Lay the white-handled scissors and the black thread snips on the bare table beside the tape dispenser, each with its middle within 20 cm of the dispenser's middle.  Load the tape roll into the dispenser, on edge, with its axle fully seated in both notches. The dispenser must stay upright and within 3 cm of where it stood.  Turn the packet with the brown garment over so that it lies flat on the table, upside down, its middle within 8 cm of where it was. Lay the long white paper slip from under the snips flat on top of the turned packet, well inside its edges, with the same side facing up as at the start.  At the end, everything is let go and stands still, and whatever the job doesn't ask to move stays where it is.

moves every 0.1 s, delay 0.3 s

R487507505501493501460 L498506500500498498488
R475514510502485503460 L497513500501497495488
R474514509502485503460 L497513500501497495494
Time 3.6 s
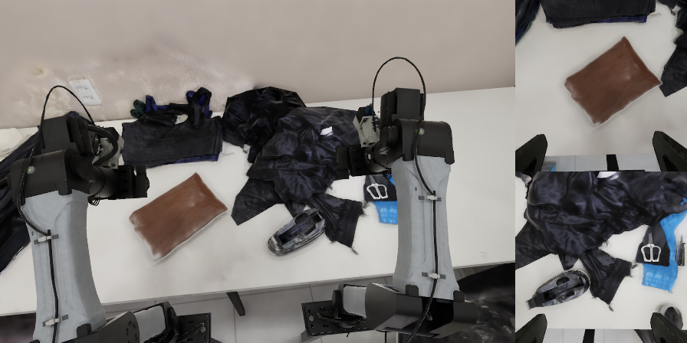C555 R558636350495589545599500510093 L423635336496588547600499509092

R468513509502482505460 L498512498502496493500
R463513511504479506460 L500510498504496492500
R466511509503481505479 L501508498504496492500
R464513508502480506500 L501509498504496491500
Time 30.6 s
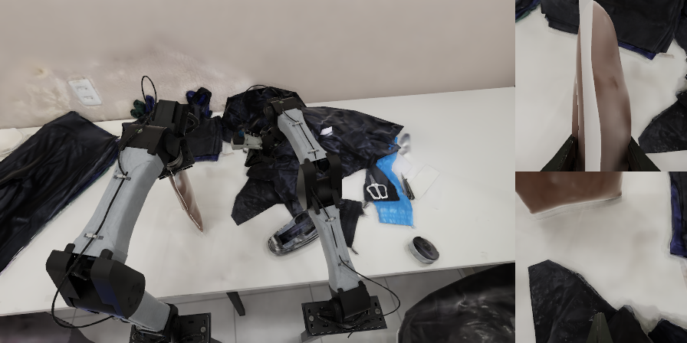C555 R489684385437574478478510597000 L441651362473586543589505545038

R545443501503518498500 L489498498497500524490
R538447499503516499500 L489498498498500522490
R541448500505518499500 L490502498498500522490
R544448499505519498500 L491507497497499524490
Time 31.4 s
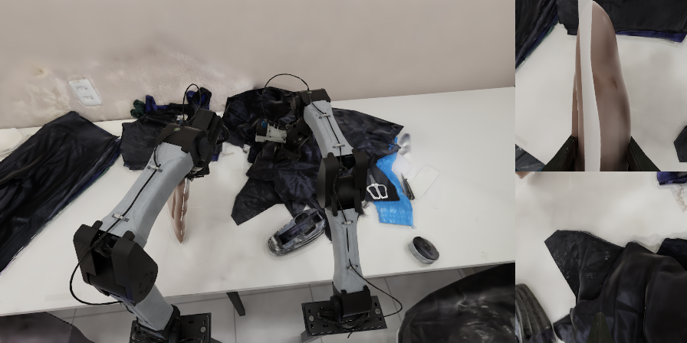C555 R513678385447584487510522597000 L445657361450579535585539534038

R543457498507519498500 L496521498496498523490
R545459498506520497500 L498524498496498522490
R538460498506518498500 L498521499498498518490
R540462498507519498500 L500520500499498516490
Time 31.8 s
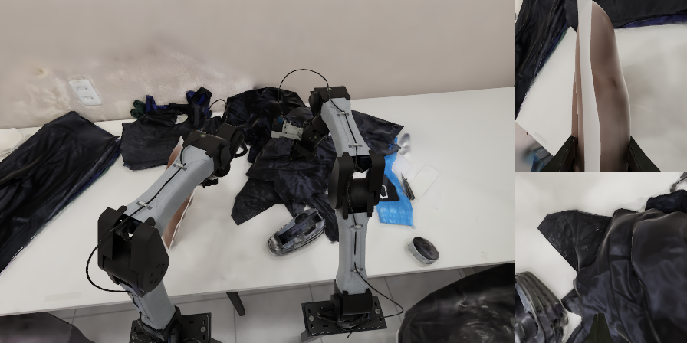C555 R525676384453588492527523593000 L446663360436570532577557529038

R538464496507518498500 L500518500499498513490
R537464496507518498500 L500518501499498512490
R528462499509514499500 L500512501500498508490
R523463499510512500500 L499509500501497506490
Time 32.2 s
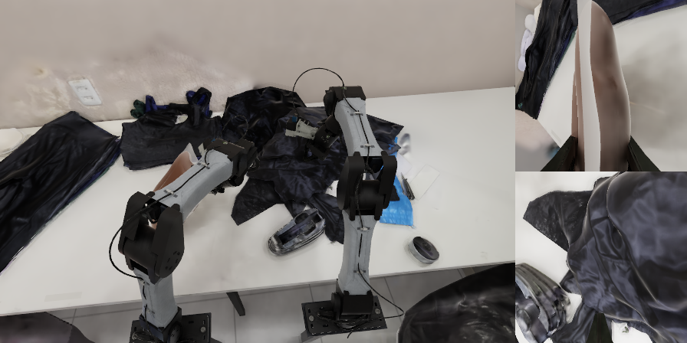C555 R535676383459591494541524588000 L448670360426561529567570525038

R521464499510511501500 L500508501502497505490
R521464498510511501500 L501508501501498505490
R521464499511511501500 L502507502502498504490
R517463499511509501500 L502505503502498502490
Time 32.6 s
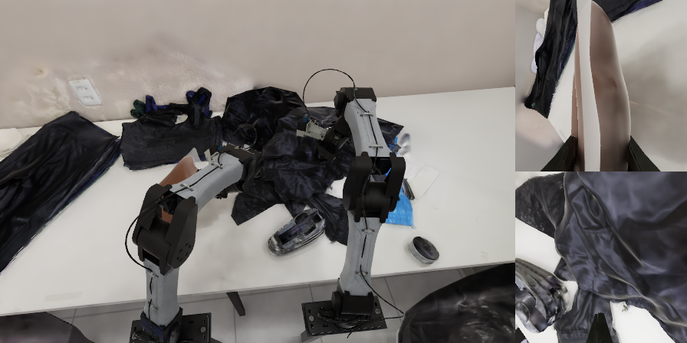C555 R544677383464593496553524581000 L449675360420554527560577522038

R515463500511508502500 L502504503503498502490
R515463500511508502500 L502504503503498501490
R515463500511508502500 L502504503503498502490
R515463500511508502500 L502504504503498501490
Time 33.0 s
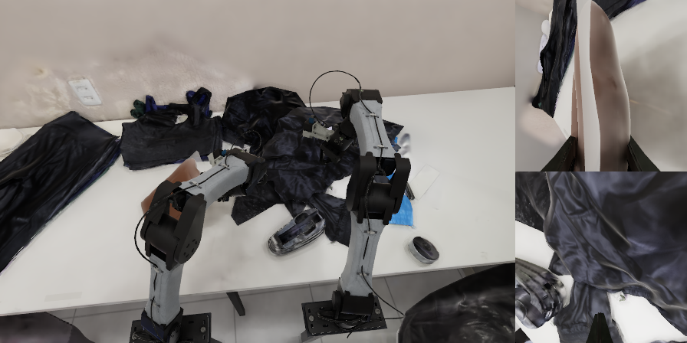C555 R548678382467594497559523578000 L449678360418551526556580520038

R511462500512507503500 L501502504504498500490
R508462500512506503500 L500500503504497500490
R506461500512505503500 L500499503504497499490
R506460501512504504500 L501500503504497499490
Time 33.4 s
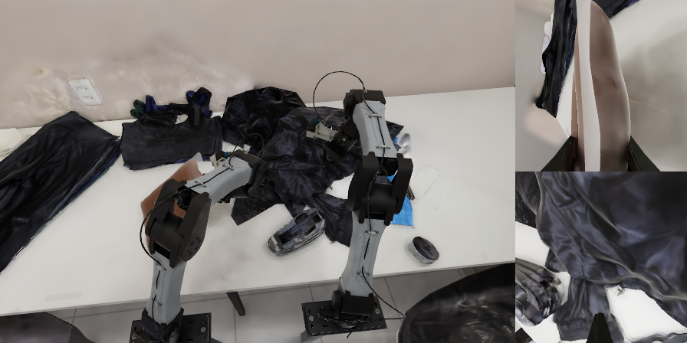C555 R551678382469595497562522575000 L450679360417549526554582518038

R506461501512504504500 L500499503505498499490
R505461501512504504500 L500499503505498499490
R503463501512503504500 L500499502504498499490
R499469501510501503500 L500499502503498499490
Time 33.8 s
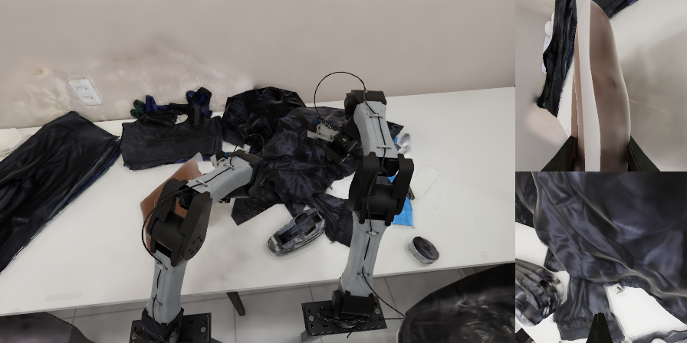C555 R551678382469595498563522574000 L450679360417549525554582518038

R496480500506500503500 L500499502503499499490
R497491500503500502500 L500499502503499499490
R499498501 L500499502
L500499502
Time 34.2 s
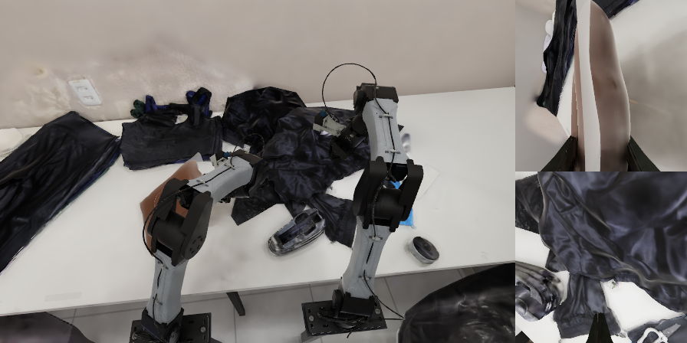C555 R553669382467594508565516574000 L450680360416549525554582520038

L501499501
L501499501
L500499501
L500499501
